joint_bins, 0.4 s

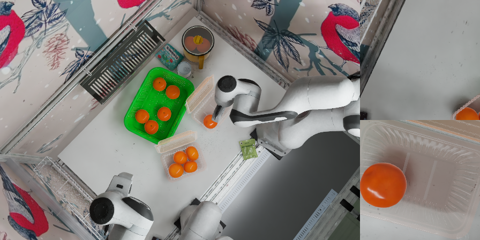R joints 30 -32 -7 -169 -4 130 56, 264 -189 220, -11 -3 -99, 28 -96 0, 77. L joints 12 -46 4 -143 2 97 34, 299 396 452, 0 0 -100, 42 -91 1, 0. Camera 211 190 1523, 12 -14 -98, -74 -67 1

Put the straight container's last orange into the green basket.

155 169 76 137 191 154 58 254 128 128 128 128 128 128 128 0
